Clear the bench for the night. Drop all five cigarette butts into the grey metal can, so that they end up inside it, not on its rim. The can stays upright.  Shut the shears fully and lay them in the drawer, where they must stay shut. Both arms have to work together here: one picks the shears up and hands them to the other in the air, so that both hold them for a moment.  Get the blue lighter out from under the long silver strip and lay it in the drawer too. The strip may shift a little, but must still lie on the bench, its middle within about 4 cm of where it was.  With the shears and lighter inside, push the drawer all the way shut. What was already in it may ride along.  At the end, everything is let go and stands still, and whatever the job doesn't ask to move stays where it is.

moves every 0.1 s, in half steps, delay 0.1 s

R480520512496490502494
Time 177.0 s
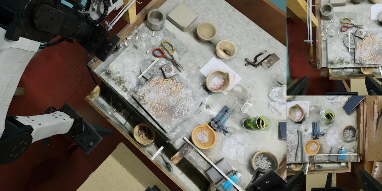C577 R576613226533588534573499431094 L474613319532589532573498432094

R459540521492478504494
R444554526491472505500
R437550528492468501493
R438542527495466496493
R443540528497466495500
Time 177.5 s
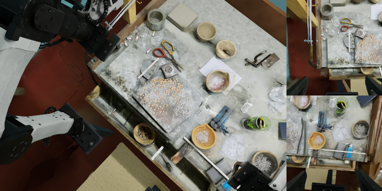C577 R566624231521592533583501444083 L474613319532589532573498432094

R446542527495466493493
R444546529495466493493
R447546529496466492500
R448546524496466492493
R448546524499466492494
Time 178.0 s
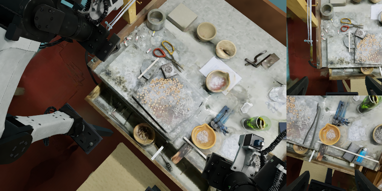C577 R554634237513594532593501462074 L474613319532589532573498432094

R451544524499468492500
R448546524499466492493
R448546524499466492493
R448546524502466491500
R448548522502466491494
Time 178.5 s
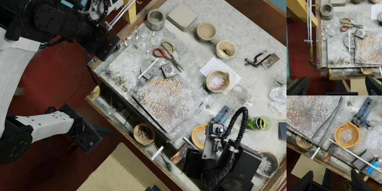C577 R541647242504595531599500487064 L474613319532589532573498432094

R446550520502466491494
R448548519502466491500
R448550519502466491494
R447554516501466493495
R447558516500466494500
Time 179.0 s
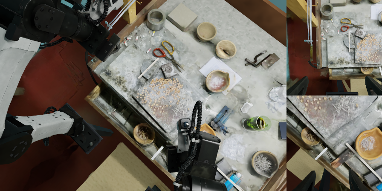C577 R529657244499595530600499508054 L474613319532589532573498432094

R448564512498466493500
R448568509497466495500
R448568506497466495500
R451570503495466493500
R452572501495466493500
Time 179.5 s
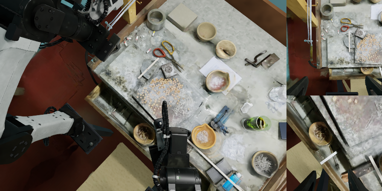C577 R518670245493596526596499529053 L474613319532589532573498432094

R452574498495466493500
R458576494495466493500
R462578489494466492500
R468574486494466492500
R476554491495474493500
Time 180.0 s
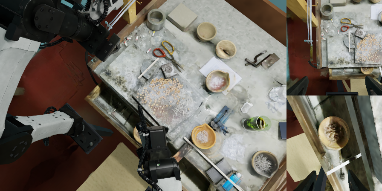C577 R507686243490598517586500551053 L474613319532589532573498432094

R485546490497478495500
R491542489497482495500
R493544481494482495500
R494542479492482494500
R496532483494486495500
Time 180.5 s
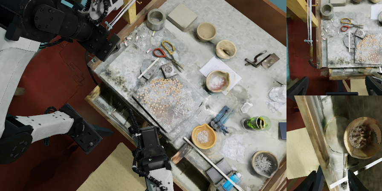C577 R505694241490599513580500559053 L474613319532589532573498432094

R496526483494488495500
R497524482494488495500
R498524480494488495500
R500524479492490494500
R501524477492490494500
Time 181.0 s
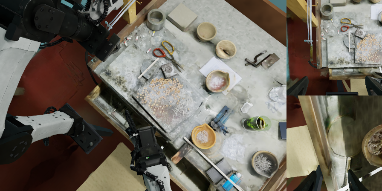C577 R503698241490599512577500563053 L474613319532589532573498432094

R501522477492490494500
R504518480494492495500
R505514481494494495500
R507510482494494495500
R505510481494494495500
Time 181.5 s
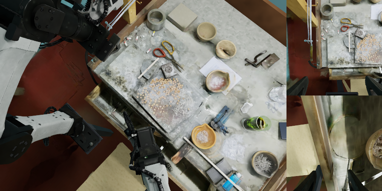C577 R503699240490599512576500565053 L474613319532589532573498432094

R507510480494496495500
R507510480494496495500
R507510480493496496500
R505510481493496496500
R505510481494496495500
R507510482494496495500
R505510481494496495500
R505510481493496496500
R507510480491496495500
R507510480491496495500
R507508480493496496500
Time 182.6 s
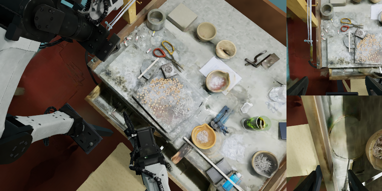C577 R503699240490599512576500565053 L474613319532589532573498432094

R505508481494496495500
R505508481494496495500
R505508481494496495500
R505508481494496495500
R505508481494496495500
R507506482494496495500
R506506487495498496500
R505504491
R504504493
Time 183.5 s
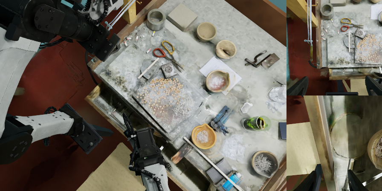C577 R503700239491599511575500566053 L474613319532589532573498432094

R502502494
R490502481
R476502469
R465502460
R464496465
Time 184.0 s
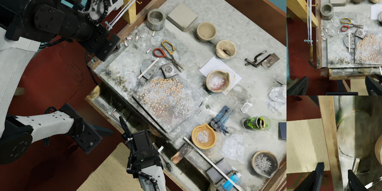C577 R501701235492599508572501569053 L474613319532589532573498432094

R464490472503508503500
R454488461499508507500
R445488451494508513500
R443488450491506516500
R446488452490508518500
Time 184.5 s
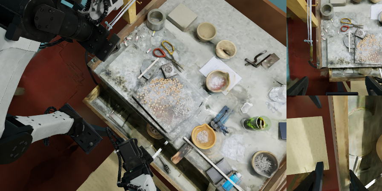C577 R497702231499599513572491569053 L474613319532589532573498432094

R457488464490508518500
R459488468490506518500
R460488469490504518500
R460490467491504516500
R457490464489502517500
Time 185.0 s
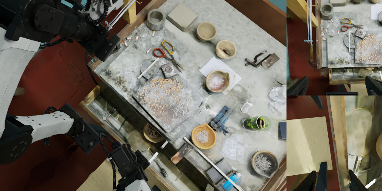C577 R494702228499599514574491567053 L474613319532589532573498432094

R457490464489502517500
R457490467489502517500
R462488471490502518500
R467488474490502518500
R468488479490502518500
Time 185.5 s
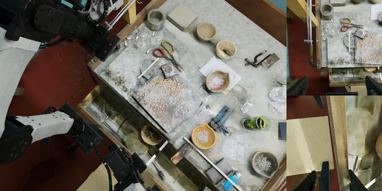C577 R491702226500599514573491567053 L474613319532589532573498432094

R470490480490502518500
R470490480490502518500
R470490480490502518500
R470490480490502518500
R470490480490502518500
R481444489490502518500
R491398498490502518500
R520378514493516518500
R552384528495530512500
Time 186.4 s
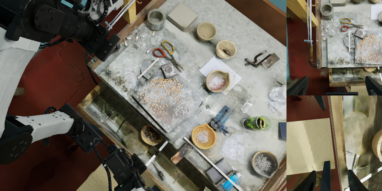C577 R490694227495599515575494566054 L474613319532589532573498432094

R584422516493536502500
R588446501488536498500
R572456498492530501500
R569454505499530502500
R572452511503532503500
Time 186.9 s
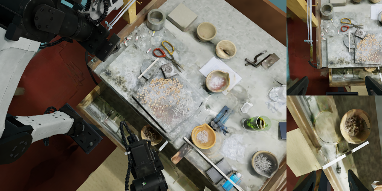C577 R506682232498599516590495544054 L474613319532589532573498432094

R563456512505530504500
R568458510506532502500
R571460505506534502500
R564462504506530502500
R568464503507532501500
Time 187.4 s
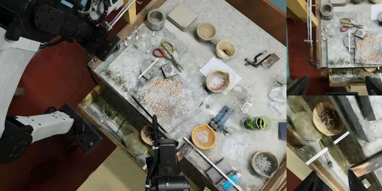C577 R520678233502598518597494523054 L474613319532589532573498432094

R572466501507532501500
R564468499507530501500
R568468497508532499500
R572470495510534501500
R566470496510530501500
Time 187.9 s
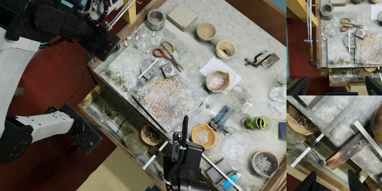C577 R534677232507598518600493500054 L474613319532589532573498432094

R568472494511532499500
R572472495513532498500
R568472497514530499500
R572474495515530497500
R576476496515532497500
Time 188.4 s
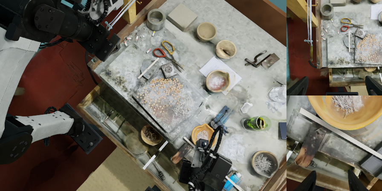C577 R548677226512598515596492474054 L474613319532589532573498432094

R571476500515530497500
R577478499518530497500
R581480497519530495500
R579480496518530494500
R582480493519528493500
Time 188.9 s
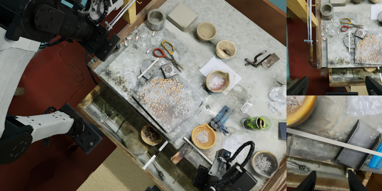C577 R560677220516598514588492454054 L474613319532589532573498432094

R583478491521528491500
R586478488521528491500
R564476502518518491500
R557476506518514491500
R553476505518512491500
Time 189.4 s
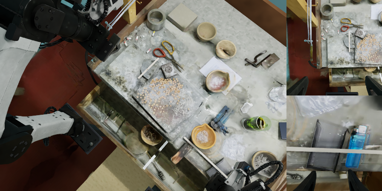C577 R571678214520597514578493438054 L474613319532589532573498432094

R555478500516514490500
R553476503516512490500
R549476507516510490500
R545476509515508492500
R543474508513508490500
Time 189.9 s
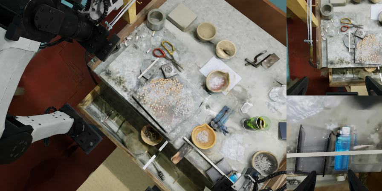C577 R576679210522596515572494430054 L474613319532589532573498432094

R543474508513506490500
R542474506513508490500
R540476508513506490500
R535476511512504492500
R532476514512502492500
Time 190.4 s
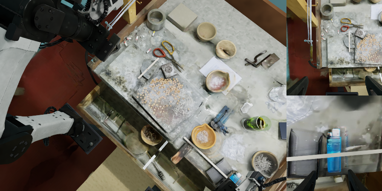C577 R579679209524596515569494428054 L474613319532589532573498432094

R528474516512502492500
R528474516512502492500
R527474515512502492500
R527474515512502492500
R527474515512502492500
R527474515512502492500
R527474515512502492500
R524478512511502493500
